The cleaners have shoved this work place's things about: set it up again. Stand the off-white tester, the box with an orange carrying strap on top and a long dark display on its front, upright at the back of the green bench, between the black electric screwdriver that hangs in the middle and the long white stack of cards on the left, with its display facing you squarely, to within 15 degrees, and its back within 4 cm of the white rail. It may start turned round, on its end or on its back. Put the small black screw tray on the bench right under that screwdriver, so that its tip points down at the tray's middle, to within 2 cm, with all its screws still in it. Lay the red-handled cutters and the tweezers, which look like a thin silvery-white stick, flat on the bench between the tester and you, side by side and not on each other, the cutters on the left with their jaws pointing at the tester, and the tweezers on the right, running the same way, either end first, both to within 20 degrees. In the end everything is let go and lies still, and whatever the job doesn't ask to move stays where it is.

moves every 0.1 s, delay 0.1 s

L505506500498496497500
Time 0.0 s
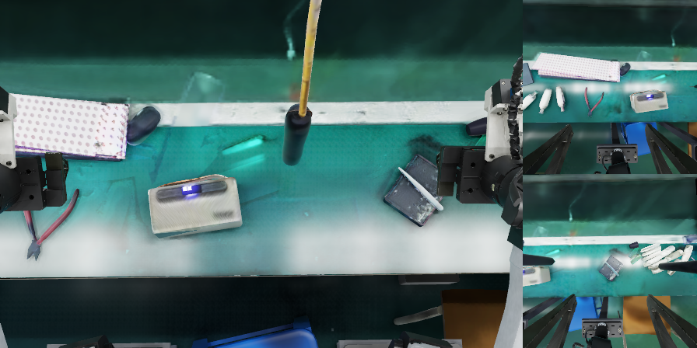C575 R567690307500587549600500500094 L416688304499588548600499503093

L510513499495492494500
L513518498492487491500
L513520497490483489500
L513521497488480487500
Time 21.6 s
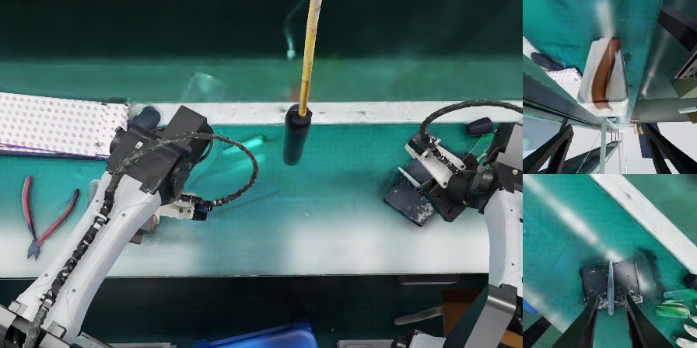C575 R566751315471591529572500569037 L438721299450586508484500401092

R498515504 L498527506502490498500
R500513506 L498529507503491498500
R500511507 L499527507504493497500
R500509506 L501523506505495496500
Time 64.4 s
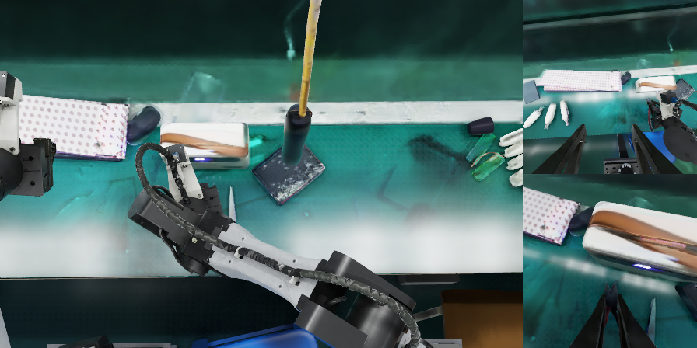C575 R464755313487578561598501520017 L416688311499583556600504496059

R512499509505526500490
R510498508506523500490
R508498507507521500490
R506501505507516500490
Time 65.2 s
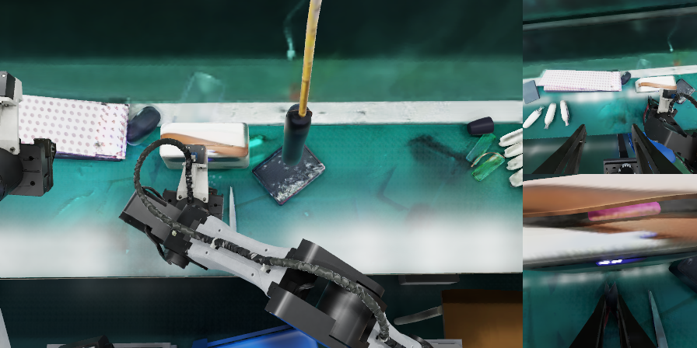C575 R468762314505579561600501490017 L416688311499583556600504496059

R499495505507503499490
R498495505507503499490
R497498505507502499490
R497498505507502499490
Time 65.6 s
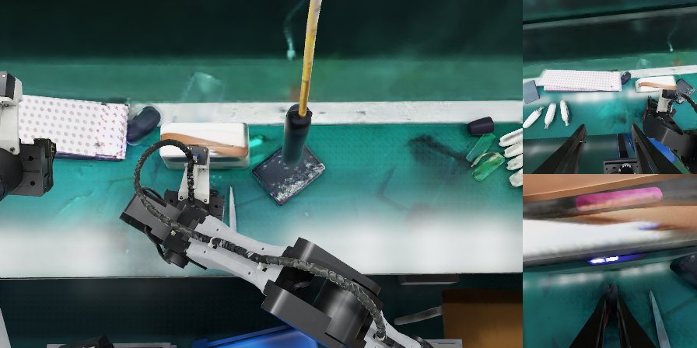C575 R468763314507579561599501489017 L416688311499583555600504496059

R497497505507502499490
R497496505506502500490
R497496505506501500490
R498496505505501500490
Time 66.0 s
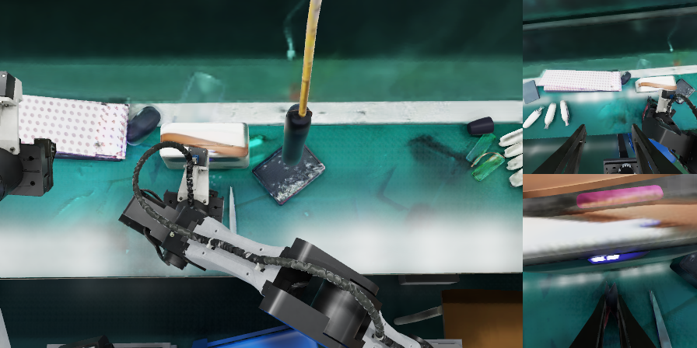C575 R468763314507578562599501488017 L416688311499583555600504496059

R498496505505501499490
R499496504505501499490
R499496503504501499490
R499497503503501500490
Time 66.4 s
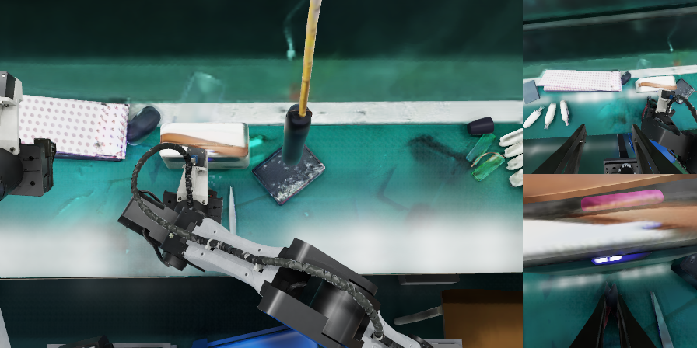C575 R468763314507576564599500488017 L416688311499583555600504496059

R499497503
R499498503
R499498502
R499498501
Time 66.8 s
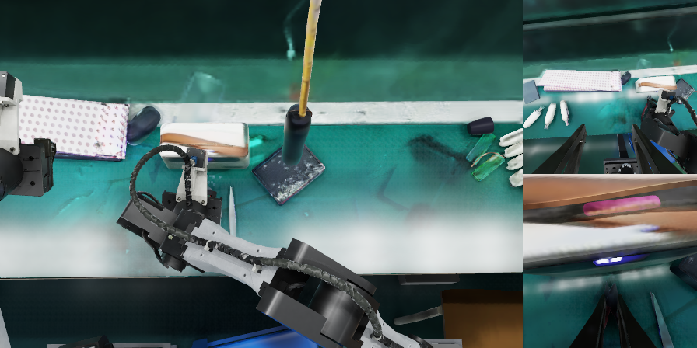C575 R468763315508575565599500488017 L416688311499583555600504496059

hold
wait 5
R500500499500500500540
R500499499500500500540
R500491498500500500534
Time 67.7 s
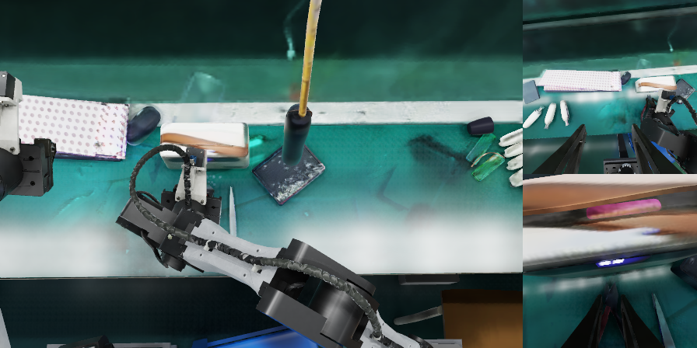C575 R467763315507575566599501487055 L416688311499583555600504496059

R501484496499500500505
R508472494502500500500
R514462491505501500500
R529455486507501501500
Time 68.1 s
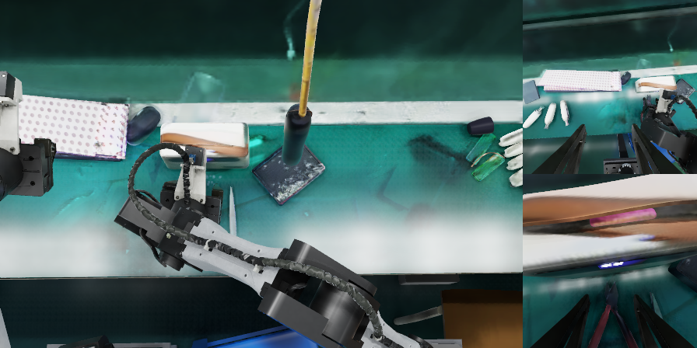C575 R468759315507574566599502487060 L416688311499583555600504496059

R543455480508501501500
R549465478506500500500
R545472481505500500500
R540477484504500500500
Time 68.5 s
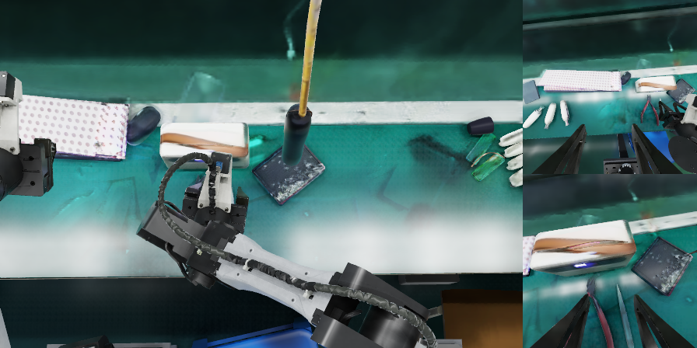C575 R481746309507570571599505486060 L416688311499583555600504496059

R527486490
R529487490
R534486489
R545485486499498498500
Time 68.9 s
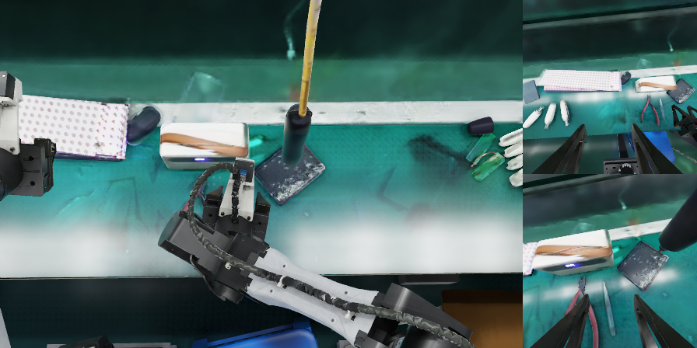C575 R489742306506569572599506486060 L416688311499583555600504496059

R535486491
R535488492498498498500
R536492490496497497500
R545493487495497496500
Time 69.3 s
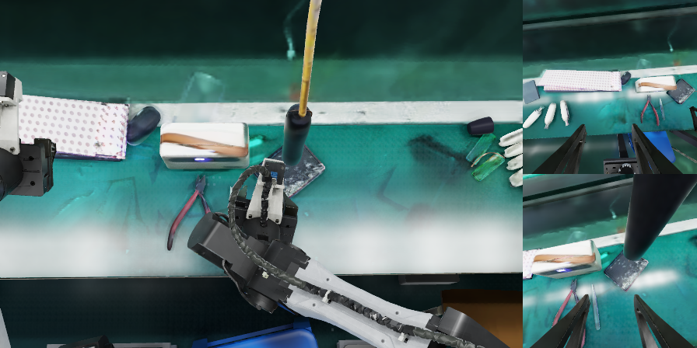C575 R499735305506567574599508485060 L416688311499583555600504496059

R534495489495497497500
R532494492494496497500
R534496493493495496500
R542494494492495496500
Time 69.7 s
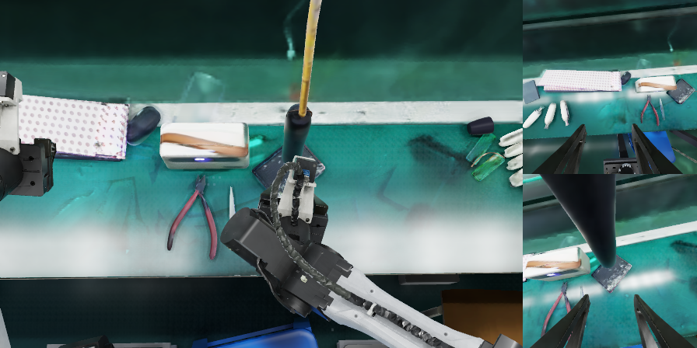C575 R510729305507568573598508484060 L416688311499583555600504496059

R530496492493494497500
R527496496492493497500
R527498500491492496500
R533492505490493497500
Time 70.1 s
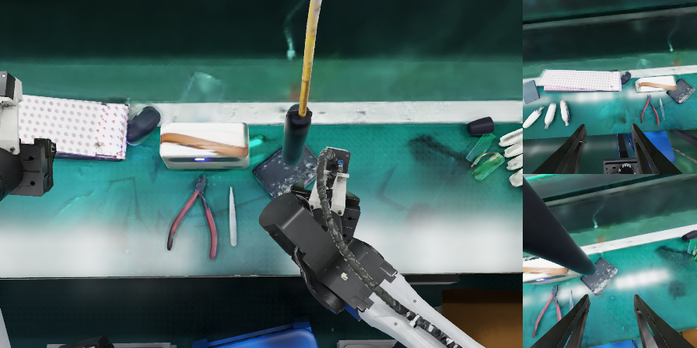C575 R521725307508570571598505483060 L416688311499583555600504496059

R521491502493493499500
R514486507494491500500
R514485512493490501500
R520481519492492501500
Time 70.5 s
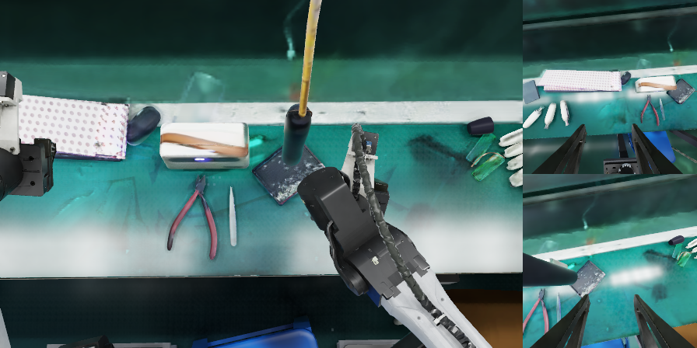C575 R531721311509573567599503484060 L416688311499583555600504496059

R512487513493492501500
R506491513492490500500
R506492516490489500500
R511486524490491501500
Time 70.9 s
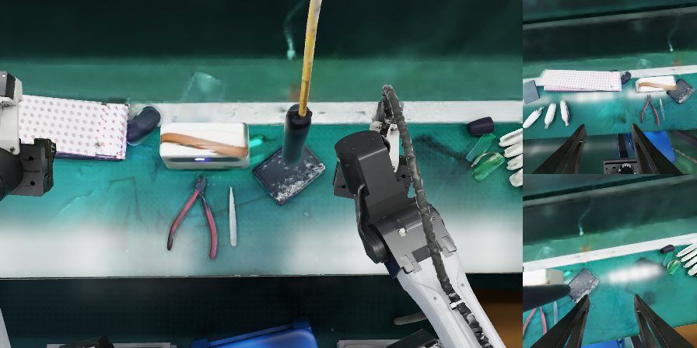C575 R537715319509577563599501485060 L416688311499583555600504496059

R510484525491491501500
R505488519491490501500
R502493513491490501500
R501496508491492502500
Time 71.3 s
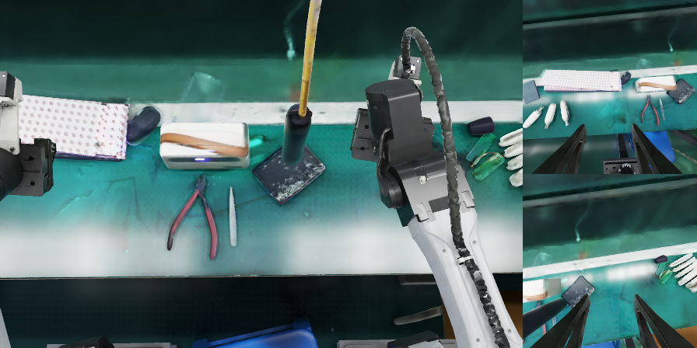C575 R542708329508581559599499487060 L416688311499583555600504496059

R498499502493493502500
R501496505493493502500
R506491510493494502500
R505493509494495502500
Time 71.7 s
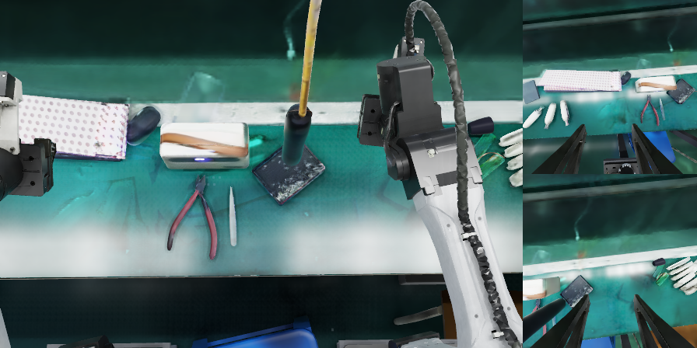C575 R544706333507584554599498490060 L416688311499583555600504496059

R500499502495495502500
R494505493495494502500
R493504494497495503500
R493502496498495503500
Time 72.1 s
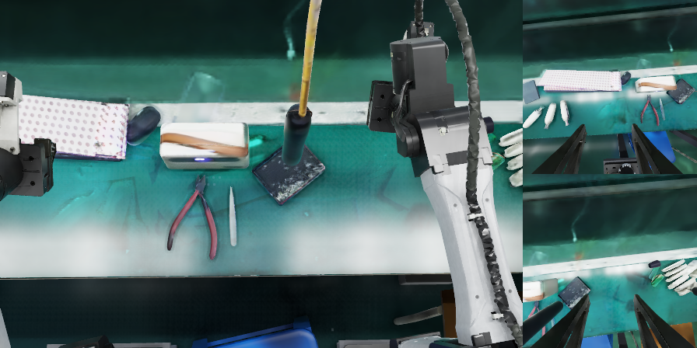C575 R546705335507585552599497490060 L416688311499583555600504496059

R493501497499496503500
R495501498499497503500
R497501498
hold
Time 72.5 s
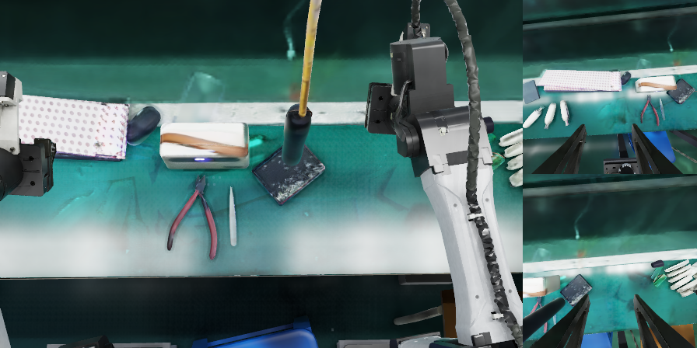C575 R544705334504586551600499493060 L416688311499583555600504496059

hold
hold
hold
hold
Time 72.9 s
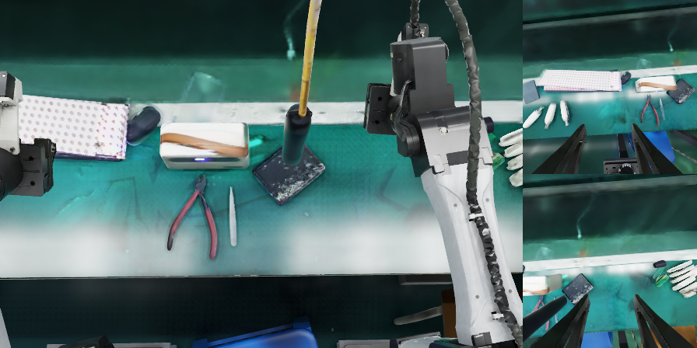C575 R544706334503586551600500494060 L416688311499583555600504496059

hold
hold
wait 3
R500498500
hold
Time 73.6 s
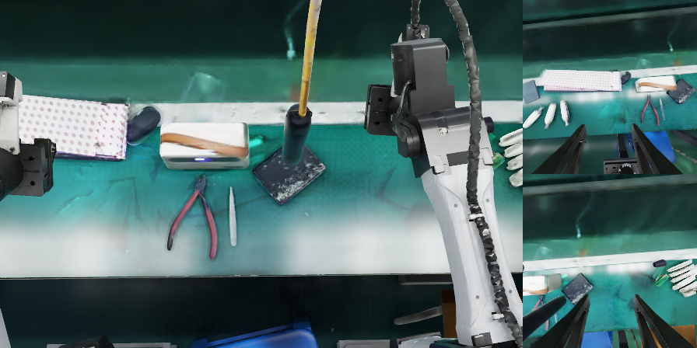C575 R544706334503586551600500494060 L416688311499583555600504496059

hold
hold
hold
hold
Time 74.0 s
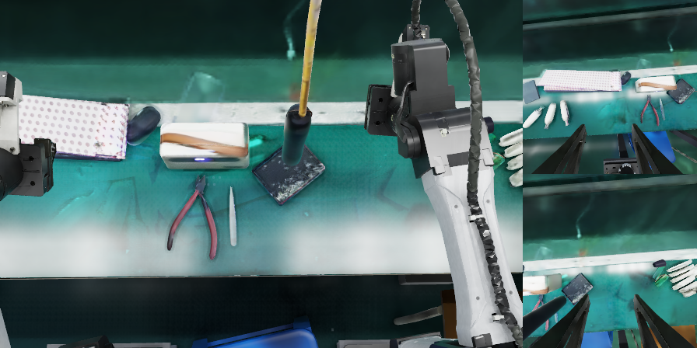C575 R544706334503586551600500494060 L416688311499583555600504496059

hold
hold
hold
hold
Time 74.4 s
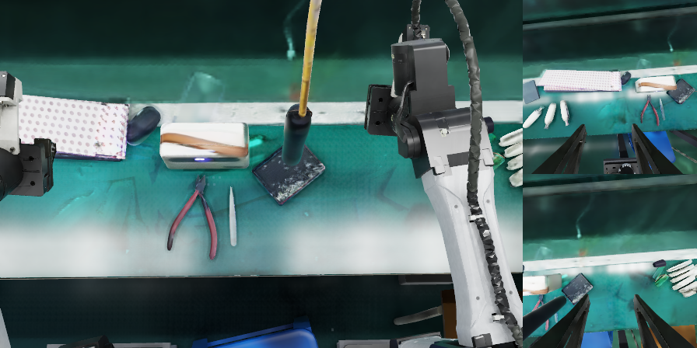C575 R544706334503586551600500494060 L416688311499583555600504496059

done
